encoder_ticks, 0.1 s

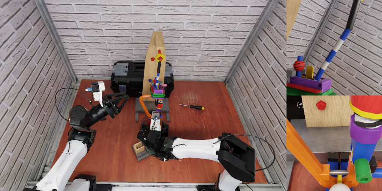R joints 65 100 57 0 57 39, 304 3 138, 92 0 -39, 0 -100 -2, 91. L joints -8 59 38 40 47 -42, 295 141 371, 54 -81 22, -79 -40 47, 39. Camera -116 65 887, 63 -1 -78, 1 -100 1
2789,3186,2696,2046,2691,2492,91,1962,2716,2475,2502,2582,1570,39

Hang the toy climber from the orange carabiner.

2794,3184,2700,2031,2711,2507,92,1962,2716,2475,2501,2582,1570,40
